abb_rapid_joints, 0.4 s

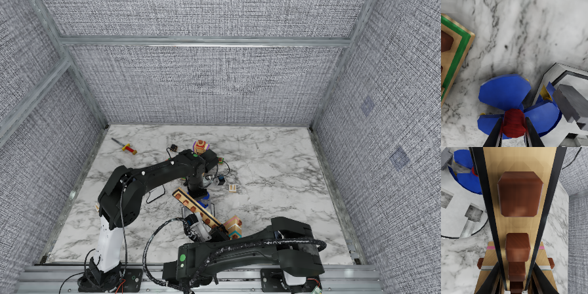R joints 93 100 72 -85 51 67, 122 -57 143, 78 -21 -58, 28 -71 64, 31. L joints -43 121 95 -64 0 28, 294 28 45, 0 0 -100, -95 -32 0, 24. Camera -128 -60 869, 64 -1 -77, 0 -100 1
T_ROB_R: MoveAbsJ [92.6,99.9,71.7,-84.7,51.2,67.0], vmax, fine, tool0;
T_ROB_R: g_MoveTo 31.0;
T_ROB_L: MoveAbsJ [-42.8,120.7,94.9,-63.8,-0.1,28.3], vmax, fine, tool0;
T_ROB_L: g_MoveTo 23.6;

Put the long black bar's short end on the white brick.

T_ROB_R: MoveAbsJ [95.8,104.9,69.3,-79.8,65.9,90.1], vmax, fine, tool0;
T_ROB_R: g_MoveTo 0.0;
T_ROB_L: g_MoveTo 0.0;
